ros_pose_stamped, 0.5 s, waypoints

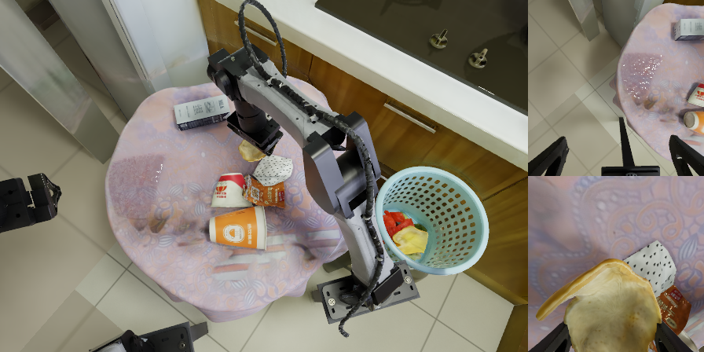R 375 -97 80, -13 -6 -99, -82 -55 14, 70. L 276 294 300, 45 -1 -89, -1 -100 0, 93. Camera 41 -23 806, 33 -9 -94, -26 -97 0
right_pose: {position: {x: 0.3749, y: -0.0970, z: 0.0801}, orientation: {x: 0.880, y: -0.470, z: -0.043, w: 0.058}}
right_gripper: {position: 0.0701}
left_pose: {position: {x: 0.2759, y: 0.2941, z: 0.2996}, orientation: {x: 0.973, y: -0.002, z: 0.230, w: 0.003}}
left_gripper: {position: 0.0932}

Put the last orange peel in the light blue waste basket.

right_pose: {position: {x: 0.2673, y: -0.2573, z: 0.1110}, orientation: {x: 0.882, y: -0.470, z: 0.015, w: -0.038}}
right_gripper: {position: 0.0655}
left_pose: {position: {x: 0.2757, y: 0.2940, z: 0.2996}, orientation: {x: 0.973, y: -0.002, z: 0.229, w: 0.003}}
